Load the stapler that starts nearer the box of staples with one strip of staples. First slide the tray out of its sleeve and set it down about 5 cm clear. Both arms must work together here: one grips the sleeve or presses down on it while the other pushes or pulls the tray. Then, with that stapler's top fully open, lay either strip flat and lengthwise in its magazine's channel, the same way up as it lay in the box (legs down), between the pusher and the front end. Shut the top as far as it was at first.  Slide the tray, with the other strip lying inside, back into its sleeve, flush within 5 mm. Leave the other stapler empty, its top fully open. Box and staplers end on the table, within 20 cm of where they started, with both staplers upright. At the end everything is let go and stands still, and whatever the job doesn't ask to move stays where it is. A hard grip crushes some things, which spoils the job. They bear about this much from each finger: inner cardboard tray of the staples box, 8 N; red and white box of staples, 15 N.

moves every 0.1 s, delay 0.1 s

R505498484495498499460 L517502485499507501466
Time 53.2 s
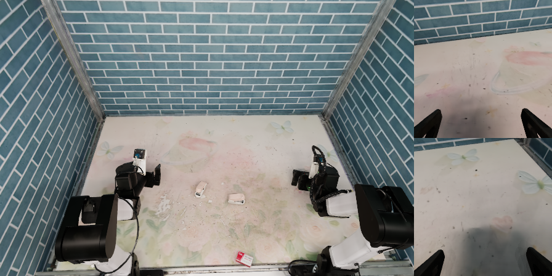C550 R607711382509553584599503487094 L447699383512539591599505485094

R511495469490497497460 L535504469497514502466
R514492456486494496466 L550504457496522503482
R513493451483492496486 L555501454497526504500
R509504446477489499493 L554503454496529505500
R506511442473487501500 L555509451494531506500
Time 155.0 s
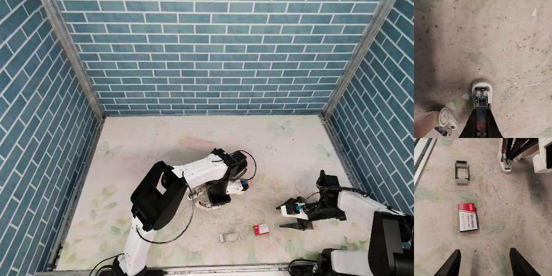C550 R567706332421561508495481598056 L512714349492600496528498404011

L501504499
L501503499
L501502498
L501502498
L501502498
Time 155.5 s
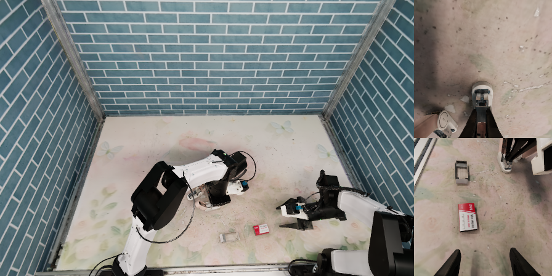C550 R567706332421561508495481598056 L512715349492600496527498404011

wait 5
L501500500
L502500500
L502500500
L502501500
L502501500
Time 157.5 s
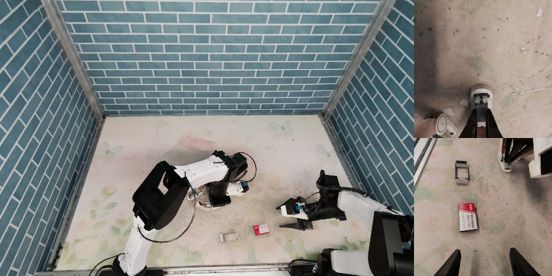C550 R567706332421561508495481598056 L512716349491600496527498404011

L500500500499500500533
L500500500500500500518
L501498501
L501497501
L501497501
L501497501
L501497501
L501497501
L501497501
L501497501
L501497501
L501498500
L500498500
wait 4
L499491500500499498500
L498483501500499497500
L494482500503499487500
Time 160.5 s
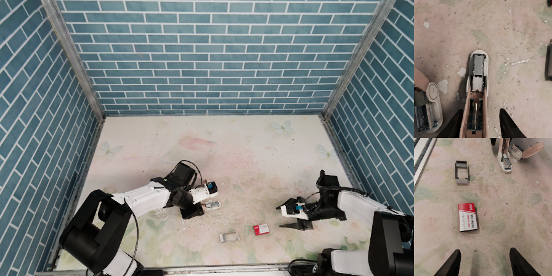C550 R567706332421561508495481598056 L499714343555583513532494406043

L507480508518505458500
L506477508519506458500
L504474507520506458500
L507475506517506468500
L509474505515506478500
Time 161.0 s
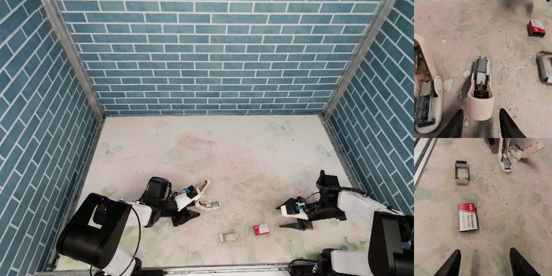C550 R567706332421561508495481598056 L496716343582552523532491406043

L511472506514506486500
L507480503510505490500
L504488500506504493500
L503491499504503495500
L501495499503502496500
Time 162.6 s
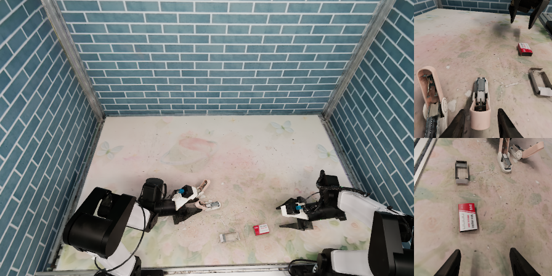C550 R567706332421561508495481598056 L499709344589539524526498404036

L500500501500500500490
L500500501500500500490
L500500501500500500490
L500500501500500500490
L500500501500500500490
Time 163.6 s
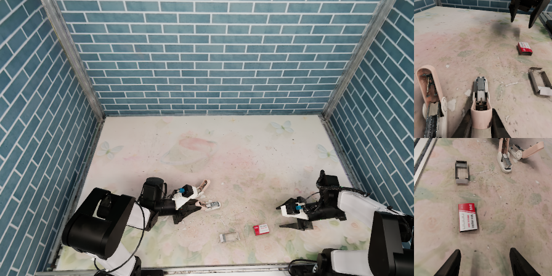C550 R567706332421561508495481598056 L500707345587543523526498403022

L508500499491498533500
L502510495488497537500
L498514494487496538500
L496513495488496539500
L495514495489496539500
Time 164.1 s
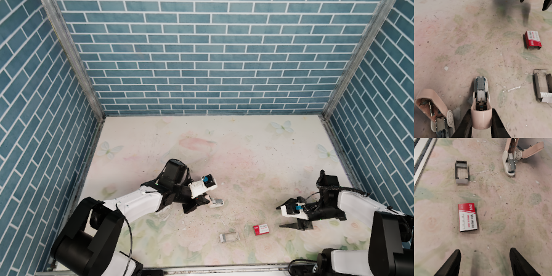C550 R567706332421561508495481598056 L507703348566573516524500403022

L494515494489496540500
L493513494489495540500
L492511495490495539500
L491509495491495539500
L489508494491495539500
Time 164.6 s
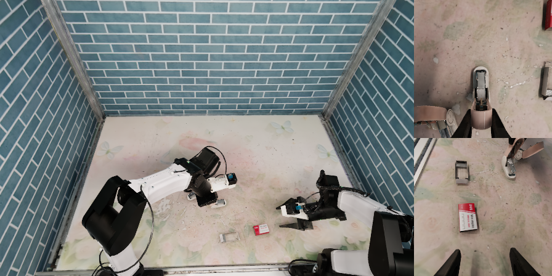C550 R567706332421561508495481598056 L512706349530595506524498403022

L489507493491496540500
L488507492491496540500
L486505491491497540500
L484506489491497541500
L482506489491497542500
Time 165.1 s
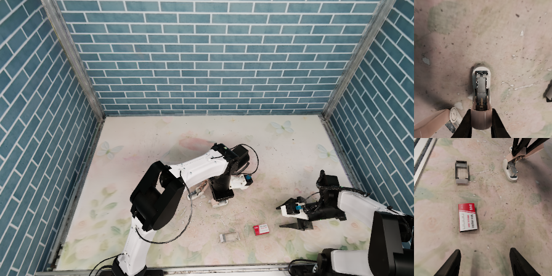C550 R567706332421561508495481598056 L517709351490599495526498404022

L480504488493498532500
L478502487495498523500
L479501488497499515500
L483499490498499511500
L486499492499500510500
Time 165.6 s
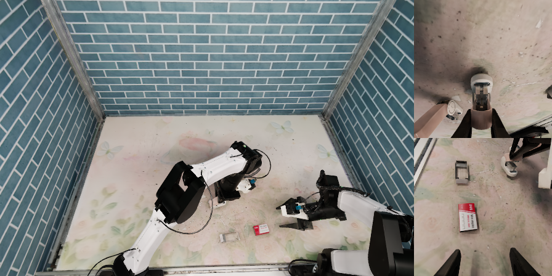C550 R567706332421561508495481598056 L516711350471595489529498404022

L486499492499500509500
L488499493499501508500
L491498494499501506500
L493499496499501504500
L495500497
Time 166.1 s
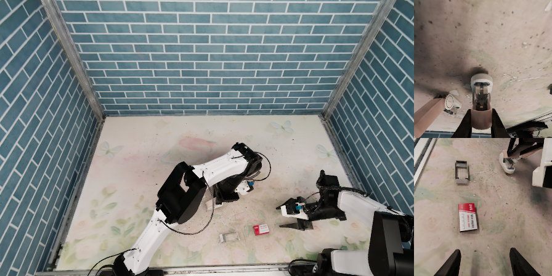C550 R567706332421561508495481598056 L513710349465593489528500404022

L497501498
L499500499
hold
hold
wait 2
L501499501500500499532
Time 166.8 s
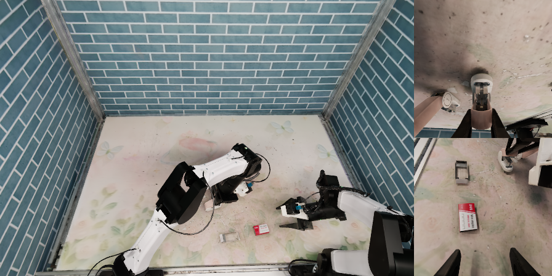C550 R567706332421561508495481598056 L512710348463592489528499404022

L501499501500500499532
L501499501500500499519
L501499501
L501499501
L501499500
R489501495495496503500 L501494501502499492500
R479502490490492505500 L501489502504499484500
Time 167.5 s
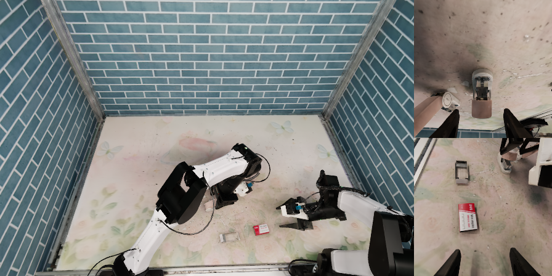C550 R567707332421561507494482598056 L512711348463592489528499404053

R479501491490492506500 L504483502507500477500
R485498497493496505500 L510475508510500470500
R491495503497499505500 L515476510511499468500
R492495503497499504500 L517482508511499468500
R491495502497499504500 L520491500510499468500
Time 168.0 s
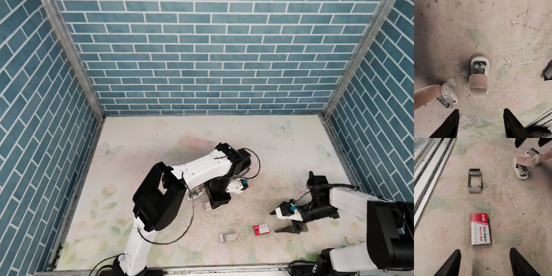C550 R562709328419558494486492599056 L509705346487599495530499404053

R491495502497499504500 L523494494511499468500
R491495501497499504500 L526493490511500466500
R492496501496499504500 L529490490512500465500
R491496502496498504500 L531489489512501464500
R491496502496498504500 L534488488512501464500
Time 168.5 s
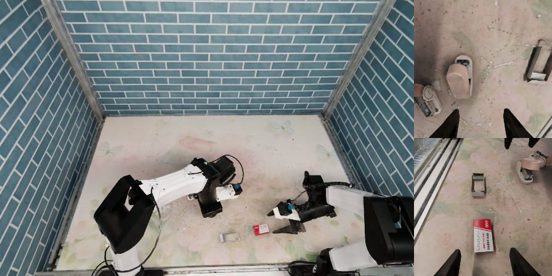C550 R560709327418557489484496599056 L508706337515599503530498405053

R492497501497499503500 L535487486512503463500
R494498501498500503500 L535486485511504463500
R495500501498500503500 L535484485511505462500
R495501501498500503500 L535482486511506462500
R495502500498499503500 L535481486510507462500
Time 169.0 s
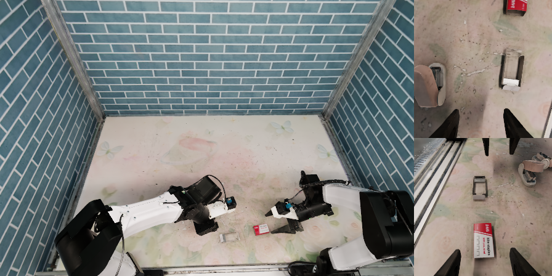C550 R558709327418555486482499598056 L511709326544589509527497404053

R495502500 L535480486510507461500
R495502500 L534480487511508461500
R495501500 L533479490511508463500
R496501499 L532474496511507467500
R496501498 L531471502510506471500
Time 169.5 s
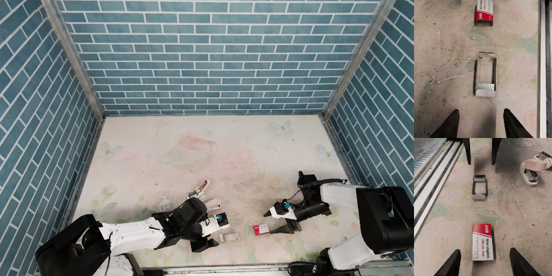C550 R557710328418555485481498598056 L513715317567573510520495402053

R496502497497500502500 L528474505509504476500
R496501496497499502500 L523480505508504480500
R496501496497499502500 L519483504507503483500
R497500497498500502500 L517484504507503484500
R497500498 L517483504507503484500
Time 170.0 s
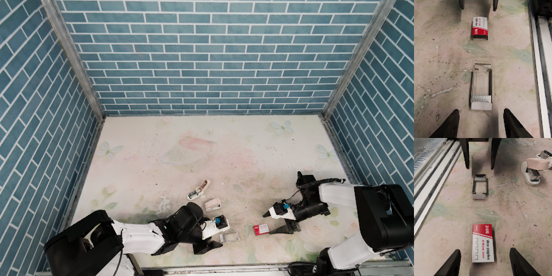C550 R557711328418555484480499598056 L516716318575565511518496402053

R497500498 L516483504506503485500
R497500498 L515480504506503486500
R497500497498500502500 L515478504506503486500
R497500496497500502500 L514478503506502487500
R498499497498500502500 L512480503505502489500
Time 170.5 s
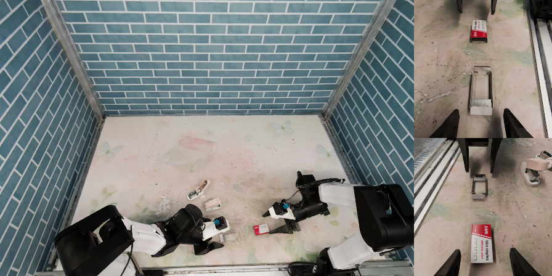C550 R557711328418554484480499598056 L518716318578562512517497402053

R498499498 L511480503504502490500
L511480503504502490500
L511481503505502490500
L510483503505502491500
L507486504504501493500
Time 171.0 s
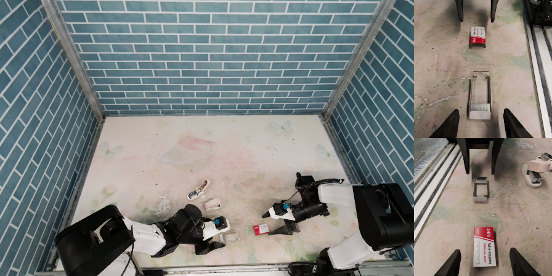C550 R556711327417553483481500598056 L519714318581558511516497401053

L505489503503500495500
L503494502502500497500
L501496501
L500499501
hold
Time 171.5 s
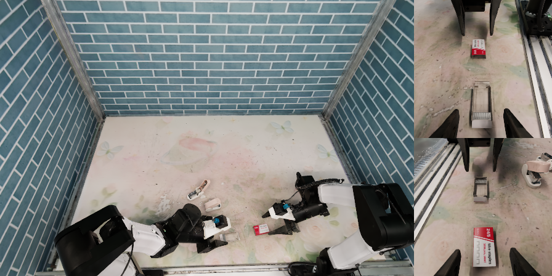C550 R556711327417553483481500598056 L521711318584553512515499401053

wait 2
R500506500 L499507500
R500511499 L500512500
R499514499 L500516500
R499513500 L500514501
R499511502 L501509502
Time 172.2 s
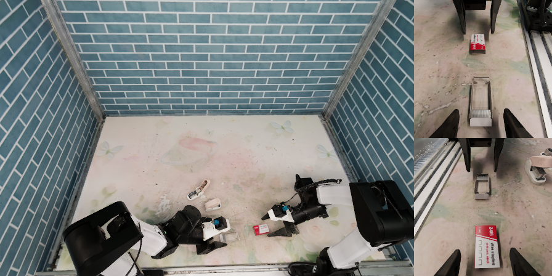C550 R556715326417553483480501598056 L520716318583555512515499401053

R500510503 L502507503500500499500
R500510502 L502508502
R500510502 L501509501
R500508501 L501508501
R500505501 L500505501
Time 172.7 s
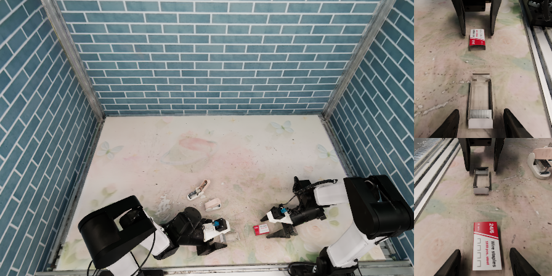C550 R556718326417553483480501598056 L520718318583554512515499401053

R500502501 L500503501
L500502501
L500503501
L499504500
L499504500
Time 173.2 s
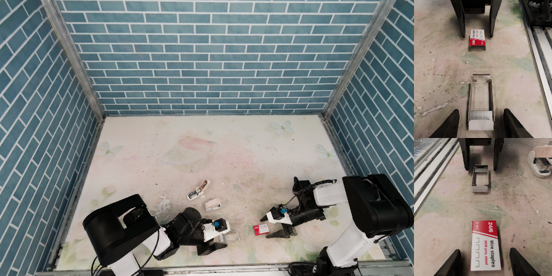C550 R556719327417553484480500598056 L521718318584553512514499401053

L499502501
hold
hold
hold
hold
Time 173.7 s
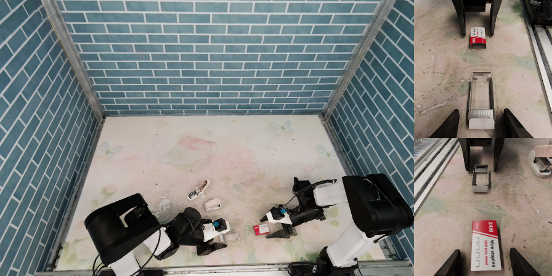C550 R556719327417553484480500598056 L521719318584554512515498401053

R500501500499500500495 L500501500500500500495
R500500500499500500495 L500501500500500500495
R500500500499500500495 L500500500500500500495
R501500501500499499495 L500499500501500500495
R500500501500499499495 L500499500501500500495
R500500501500499499495 L500499500501500500495
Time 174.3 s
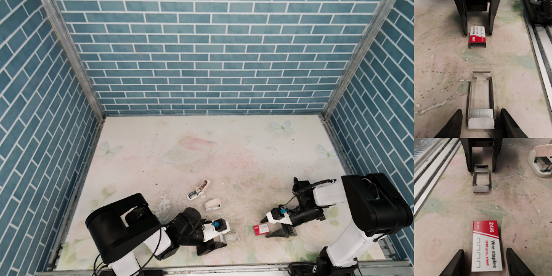C550 R556719326417553483481501598047 L520719318583554511515498401044

R501500501500500499495 L500499500500500500495
R501500501501500499495 L500499500500500500495
R501500501501500499495 L500499500500500500495
R501500501501500499495 L500499500500500500495
R501500501501500499495 L500499500500500500495
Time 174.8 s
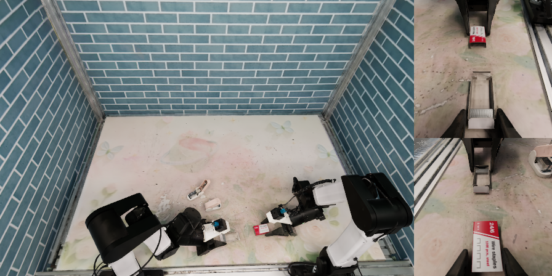C550 R556719326417553483480501598038 L520719318583554511515498401035

R501500501501500499495 L500500500500500500495
R501500502501500500495 L500500500500500500495
R500500501501500500495 L500501500500500500495
R500500501501500500495 L500501500500500500495
R500500500500500500495
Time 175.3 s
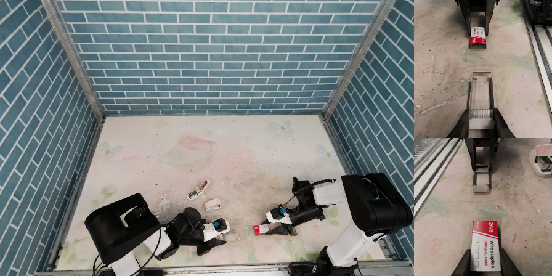C550 R556719326417553483480501598031 L521719318584554512515498401028

hold
R500500501500500500509
hold
hold
R500501500 L505500498499495500500
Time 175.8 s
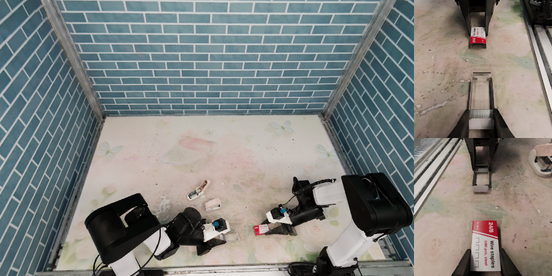C550 R556719327417553483480501598031 L521719318584554512515498401028

L511499497498491500500
L514499498497486500500
L515499502497482501500
L515498507497479501500
L515498508497478501500
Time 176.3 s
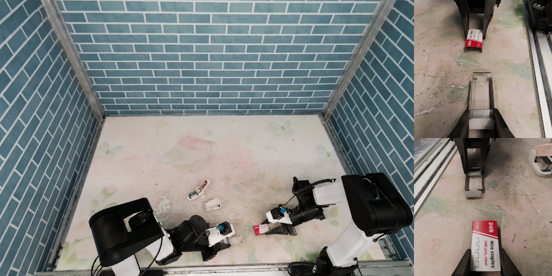C550 R556719327417553483480501598031 L525718315582555518525496403028

L510499510498482501500
L508500512498484501500
L507501512498486501500
L510500509499488501500
L508500506500491501500
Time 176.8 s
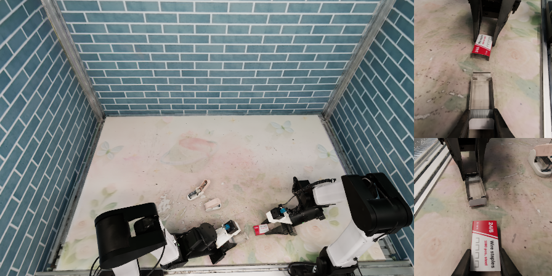C550 R556719327417553483480501598031 L529718316578555529539493408028

L507500508500493501500
L506500509501494501500
L508500510501496501500
L506500508501496501500
L504500506501497501500
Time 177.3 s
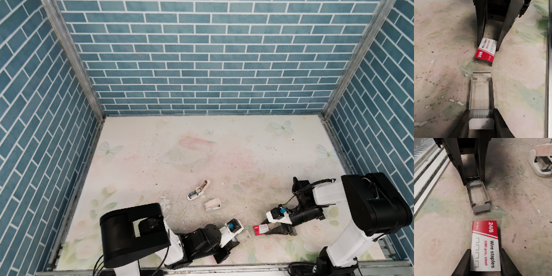C550 R556719327417553483480501598031 L531718318577556531542492410028

L503500505
L502500505501497501500
L502500505
L502500505
L502500504
L501500503
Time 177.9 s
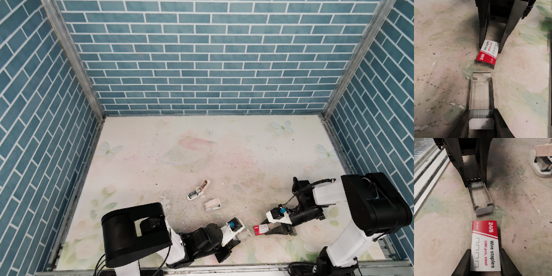C550 R556719327417553483480501598031 L532718319576556533544493411028

hold
hold
hold
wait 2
L503500499499501502500
L507499499498502503500
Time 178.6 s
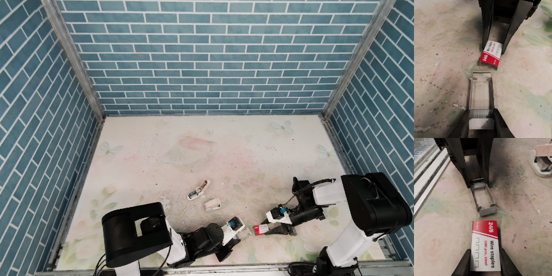C550 R556719327417553483480501598031 L532718319575556534545494411028

L509500500497502504500
L508500500497502504500
L507501500498502503500
L506501500498502502500
L504501500
